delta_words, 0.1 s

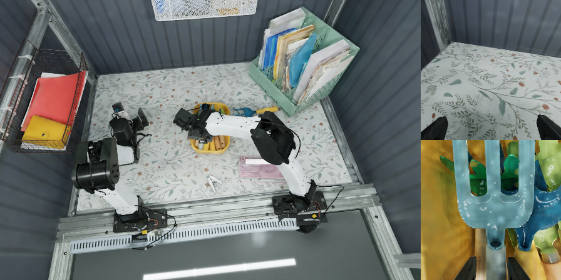R -54 879 487, -2 90 44, 98 10 -16, 30. L -362 823 555, -23 27 94, 96 -10 26, 90. Camera 922, -2 89 46, 100 2 0

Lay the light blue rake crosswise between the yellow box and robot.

R right 2 down 6 away 8 tipaway 1 cw 1 tipright 1 close 1 L right 0
